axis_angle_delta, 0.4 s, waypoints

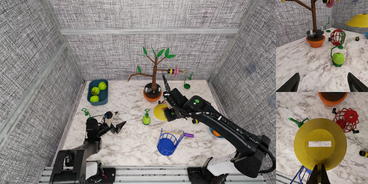R 262 -99 232, 42 15 -90, 38 -92 2, 6. L 286 187 149, 66 -74 -13, -75 -67 0, 83. Camera -123 70 887, 64 0 -77, 0 -100 -1

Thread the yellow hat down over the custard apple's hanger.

right position: 0.1 5.4 1.5; rotation: 0.13 -0.28 -0.95 13.1; gripper: 0.0
left position: 0.0 0.0 0.0; gripper: 8.2
